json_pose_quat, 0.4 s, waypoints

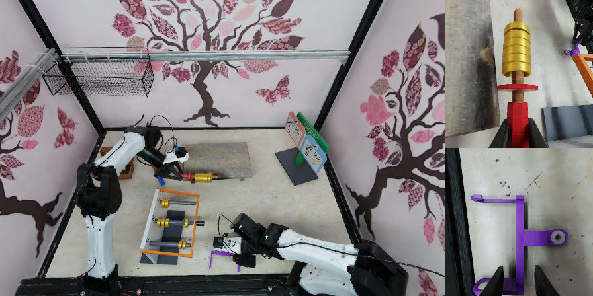R 105 -104 30, 5 42 -91, 99 -12 0, 34. L 370 101 133, -23 -70 -68, -97 13 20, 20. Camera -124 -51 889, 64 -2 -77, -2 -100 0
{"right": {"position": [0.105, -0.104, 0.030], "rotation": [0.142, -0.732, -0.646, -0.161], "gripper": 0.034}, "left": {"position": [0.370, 0.101, 0.133], "rotation": [0.354, 0.634, -0.662, 0.187], "gripper": 0.020}}

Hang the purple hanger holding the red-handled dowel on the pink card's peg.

{"right": {"position": [0.108, -0.094, 0.019], "rotation": [0.143, -0.737, -0.639, -0.167]}, "left": {"position": [0.371, 0.101, 0.132], "rotation": [0.357, 0.634, -0.660, 0.188], "gripper": 0.000}}
